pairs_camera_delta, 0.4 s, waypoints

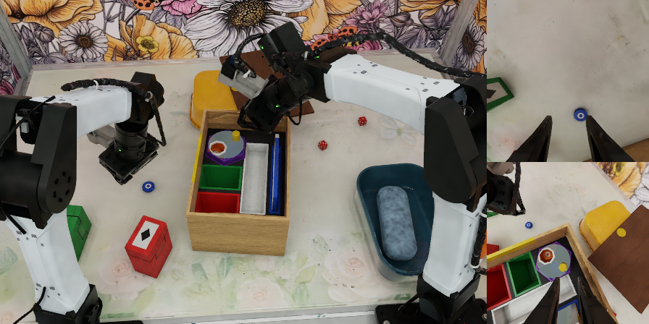R 6 -88 896, -53 25 81, 47 -71 53, 26. L -241 22 938, -24 51 83, 57 -61 55, 46. Camera 813, 0 -61 -79

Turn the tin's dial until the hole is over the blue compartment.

R: position x=-5 y=+11 z=+2 rotation rx=-1.0 ry=-0.9 rz=-0.7 grip=+1 | L: position x=+3 y=-7 z=-3 rotation rx=+2.4 ry=+1.9 rz=-0.6 grip=+1
